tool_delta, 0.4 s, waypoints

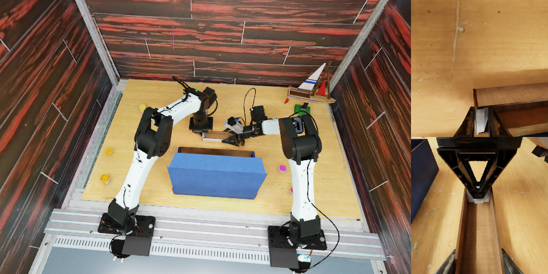R 97 871 572, -89 45 6, 7 0 100, 44. L -1 859 578, 12 99 -1, 99 -12 -8, 15. Camera 883, 1 84 55, 100 -1 0

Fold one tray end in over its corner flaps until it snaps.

R500500500500500500498 L501495513515498498499
